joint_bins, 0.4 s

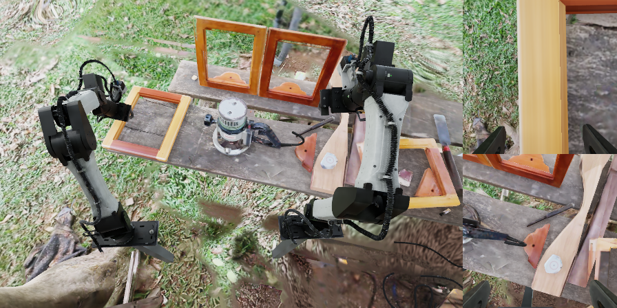R joints -13 77 98 -84 -5 -12, 273 -356 301, 47 -1 -88, 1 -100 1, 94. L joints 13 122 85 -29 13 27, 483 384 19, 43 -13 -89, -28 -96 1, 71. Camera -187 -27 898, 47 -3 -88, -4 -100 1

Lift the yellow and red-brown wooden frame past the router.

128 128 128 128 128 128 255 128 128 128 128 129 128 191
